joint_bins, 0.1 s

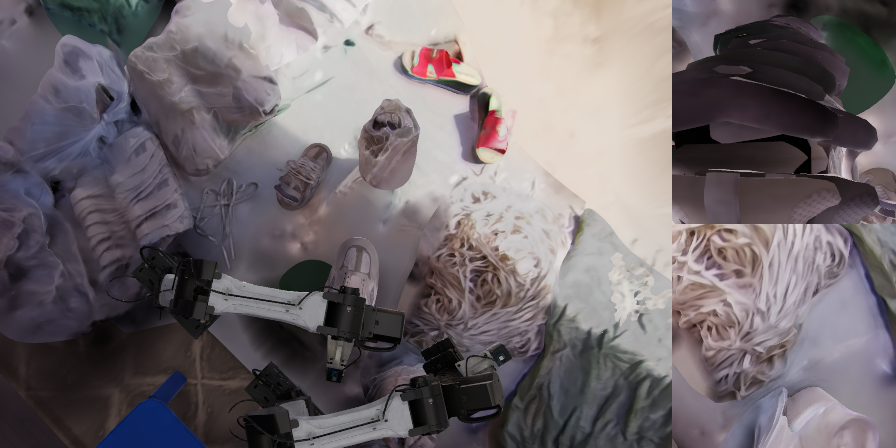R joints -34 83 72 -52 -9 -18, 303 -354 431, 46 -12 -88, -25 -97 0, 94. L joints -56 113 105 -82 -1 90, 212 -127 399, 1 1 -100, -55 83 0, 94. Camera 178 -137 1647, 13 12 -98, 70 -72 0

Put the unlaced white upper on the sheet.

128 128 128 128 128 128 255 128 128 121 135 128 128 255
